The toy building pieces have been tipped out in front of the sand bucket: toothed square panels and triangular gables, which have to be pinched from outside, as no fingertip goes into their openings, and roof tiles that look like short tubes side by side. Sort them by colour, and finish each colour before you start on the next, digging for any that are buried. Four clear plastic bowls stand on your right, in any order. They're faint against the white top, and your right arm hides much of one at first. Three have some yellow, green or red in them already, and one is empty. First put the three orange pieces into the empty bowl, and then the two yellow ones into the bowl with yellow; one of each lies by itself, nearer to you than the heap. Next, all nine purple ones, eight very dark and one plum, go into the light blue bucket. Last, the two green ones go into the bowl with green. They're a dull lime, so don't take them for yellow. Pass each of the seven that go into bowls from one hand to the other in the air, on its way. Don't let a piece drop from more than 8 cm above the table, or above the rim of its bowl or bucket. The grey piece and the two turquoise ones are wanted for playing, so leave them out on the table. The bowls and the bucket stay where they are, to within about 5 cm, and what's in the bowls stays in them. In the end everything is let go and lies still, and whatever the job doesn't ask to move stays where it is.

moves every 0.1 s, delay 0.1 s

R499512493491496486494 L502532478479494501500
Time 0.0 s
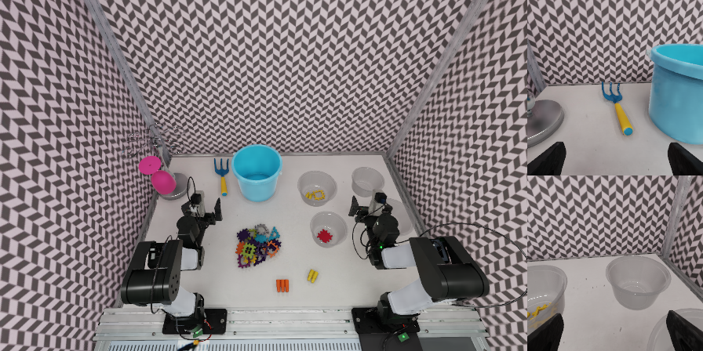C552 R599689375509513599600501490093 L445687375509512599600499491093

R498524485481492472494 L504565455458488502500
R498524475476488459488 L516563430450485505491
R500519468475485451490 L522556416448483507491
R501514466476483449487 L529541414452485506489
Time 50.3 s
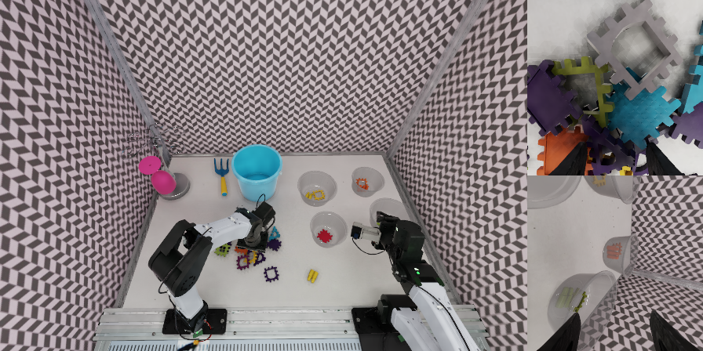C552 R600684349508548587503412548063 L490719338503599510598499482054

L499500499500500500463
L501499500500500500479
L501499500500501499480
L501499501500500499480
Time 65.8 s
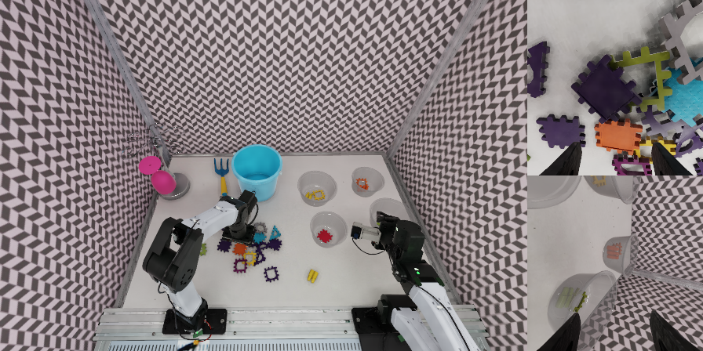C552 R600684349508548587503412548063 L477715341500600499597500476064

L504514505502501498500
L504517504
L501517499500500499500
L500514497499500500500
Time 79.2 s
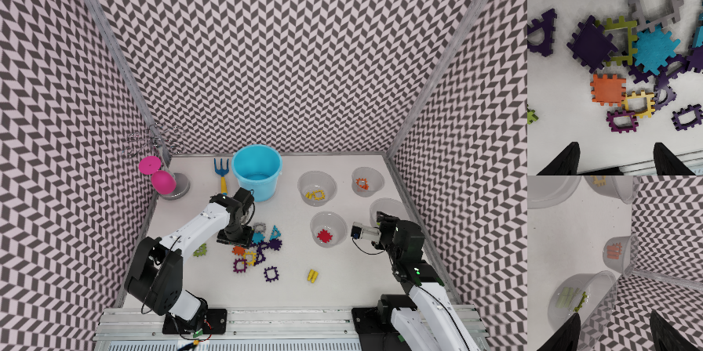C552 R600684349508548587503412548063 L477701333505600497597495475067

hold
L503513515504501496500
L506526529507502493500
L500541523503501495500
L495551512497499499500
L496539504496499500500
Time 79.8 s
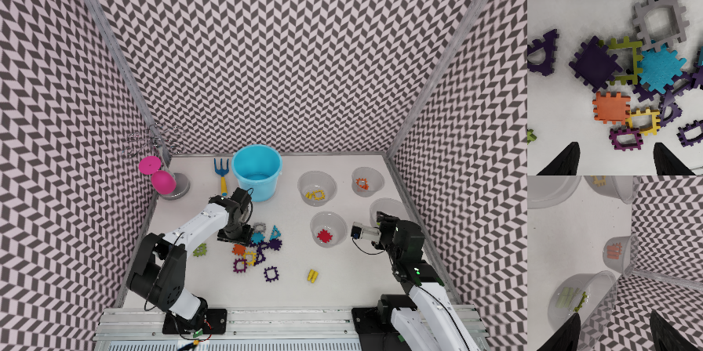C552 R600684349508548587503412548063 L476708337508600500596493475067

L500523503
L503509506
L502506504
L502510504
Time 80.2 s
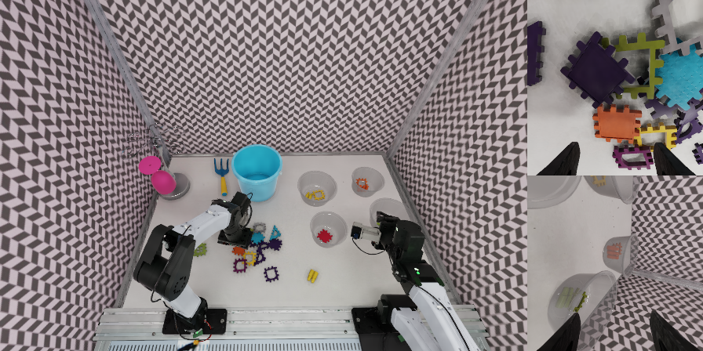C552 R600684349508548587503412548063 L475714338507600498597493475067

L503513506501500498500
L503518504
L502522502
L500521498498499500500
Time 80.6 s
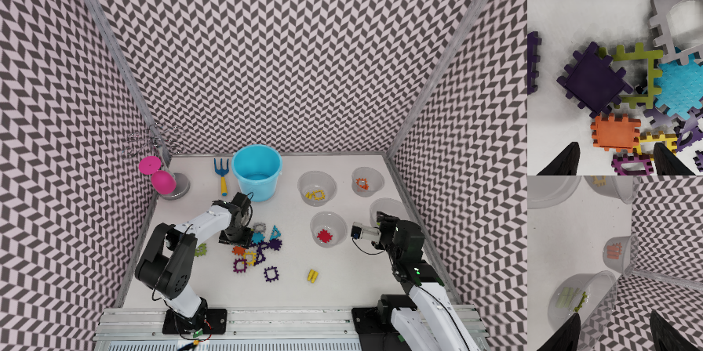C552 R600684349508548587503412548063 L476716339508600500596492475067

L499520496497499500500
L500514497
L500510498
L500507499
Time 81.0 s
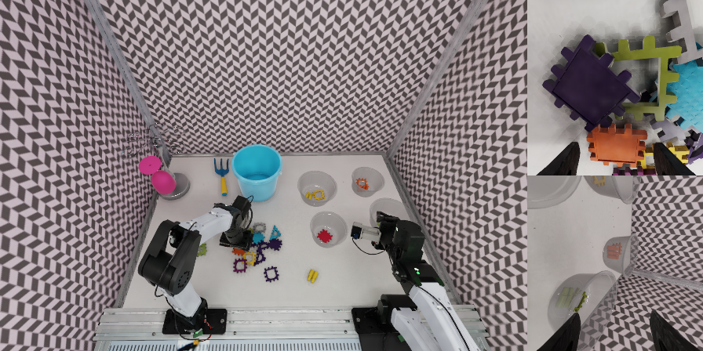C552 R600684349508548587503412548063 L476720338508600499596492475067

L500506498
L499506498
L499506498
L499504499
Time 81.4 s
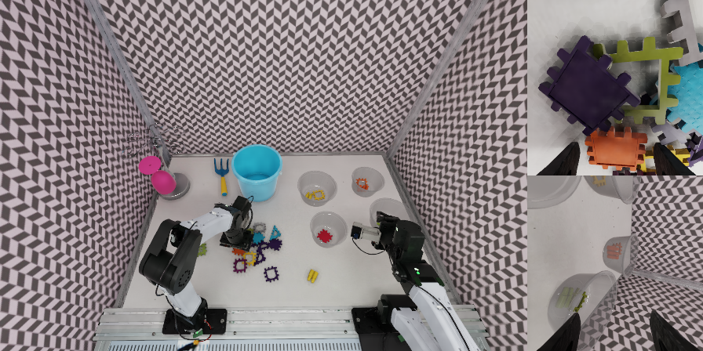C552 R600684349508548587503412548063 L476721338509600498596491475067

hold
hold
L499501500500500500464
L500501500500500500464
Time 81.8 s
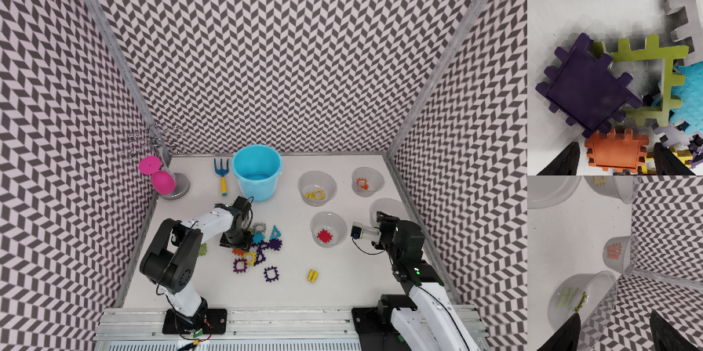C552 R600684349508548587503412548063 L476721338509600498596491475060

L500501499499500501479
L500501499499500501485
L500501499499500501485
L500501499500500501485
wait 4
L496491493496499502490
L492482485493498503490
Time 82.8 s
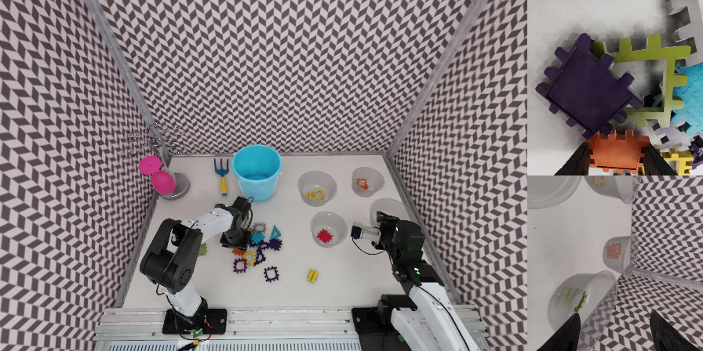C552 R600684349508548587503412548063 L476721338509600498596491475048

R481508487496489500500 L498465485491490502490
R463516475492479500500 L507450490492483500490
R444519461493468500500 L539452497488467498490
R432523453493461499500 L566462497483454497490
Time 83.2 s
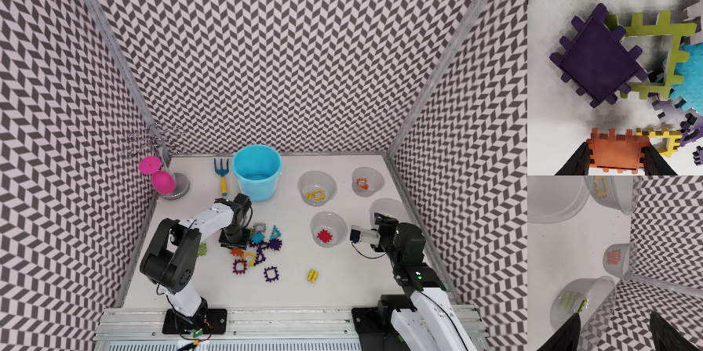C552 R595684346499548588499412548063 L476714336506599490599492486048

R430520453496460499500 L584476493475448499490
R432511458499462499500 L585486488468445502490
R430501471504468502500 L580487490467446505490
R427489482510474506500 L578484493468448507490
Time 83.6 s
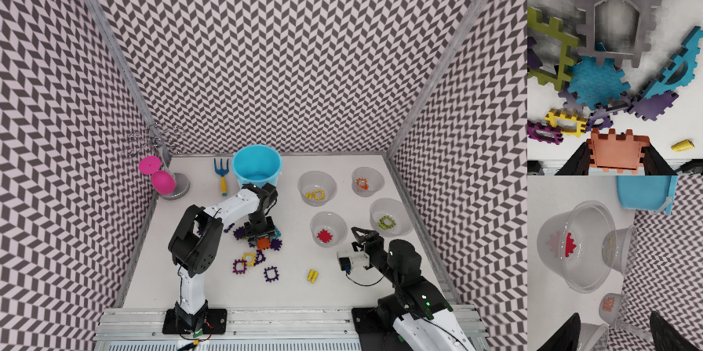C552 R572684333462544581480410540063 L502709338515595474595493530048

R422490500510485510500 L566485499476462504490
R420492518508495513500 L554489502483474502490
R427508526504500509500 L529490498489485501490
R434513527503501507500 L513489495493491501490
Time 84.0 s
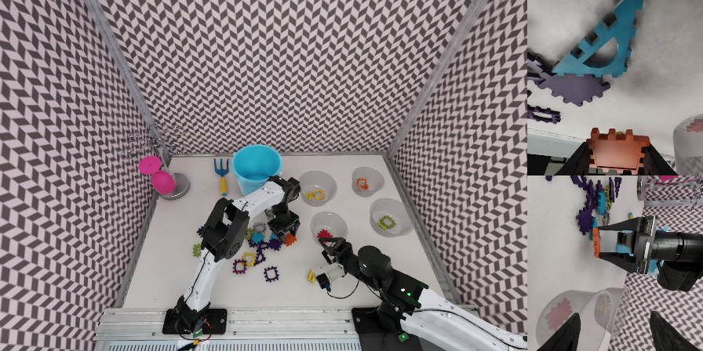C552 R545689328440544566470410533063 L524709341524590463580503560048

R453507525504501507500 L502489492495495501490
R463499524505500507500 L500488493496497500490
R470492525506500508500 L501489494497498500490
R474497525505500506500 L501489495
